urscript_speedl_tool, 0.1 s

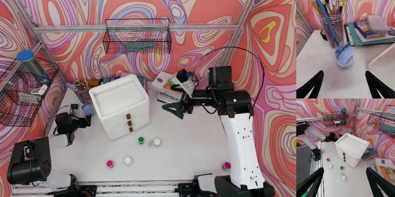R 77 453 367, -85 40 34, 38 2 93, 97. L -412 801 508, 7 47 88, 100 -2 -8, 97. Camera 884, -1 78 62, 100 1 0

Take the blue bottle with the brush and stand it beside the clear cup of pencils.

speedl(in_tool([0.000, 0.000, 0.000, 0.00, 0.00, 0.00]), a=5) # right
rq_move(1) # right
speedl(in_tool([0.004, 0.000, -0.002, 0.00, 0.00, 0.00]), a=5) # left
rq_move(0) # left
